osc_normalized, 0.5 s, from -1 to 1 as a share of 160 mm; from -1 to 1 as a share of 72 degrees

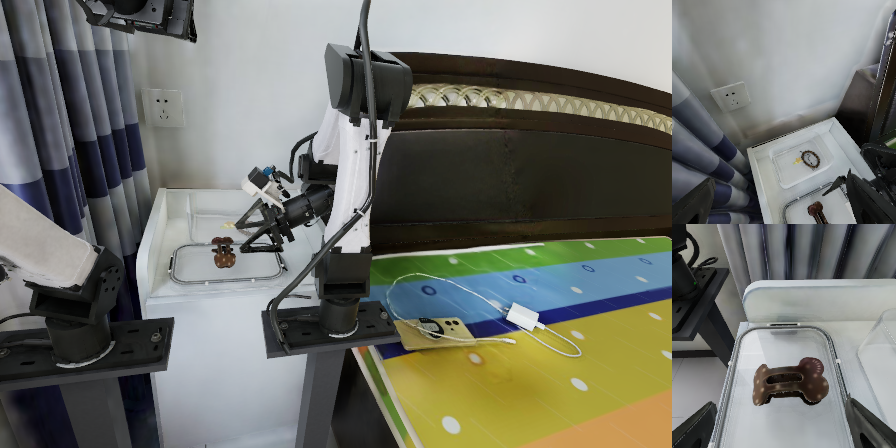R 204 -40 83, -3 90 -44, 100 3 -1, 90. L 248 89 422, 85 -31 -43, -34 -94 0, 92. Camera -413 -2 431, 84 -31 -44, -28 -95 14

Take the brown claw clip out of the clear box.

[0.037, 0.142, -0.201, -0.002, 0.001, 0.038, -0.97, 0.000, 0.000, 0.000, 0.000, 0.000, 0.000, -1.00]
